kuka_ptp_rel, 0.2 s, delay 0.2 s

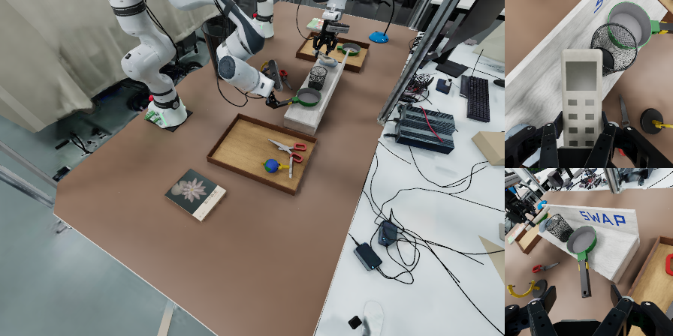R joints 0 -2 10 -142 74 137 -83, 500 -327 207, 22 70 -68, 62 -64 -46, 83. L joints -49 25 18 -106 -32 135 36, 557 134 173, 1 -31 -95, -73 -65 20, 57. Camera 839 -1129 866, -29 49 -82, 87 49 -1

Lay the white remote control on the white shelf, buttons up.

R: PTP_REL {A1 -0.66, A2 0.81, A3 -0.41, A4 0.42, A5 -4.39, A6 3.33, A7 5.41}
R: GRIP(82.5)
L: PTP_REL {A1 -1.33, A2 4.68, A3 1.42, A4 4.26, A5 3.67, A6 -2.79, A7 -5.08}
L: GRIP(17.5)
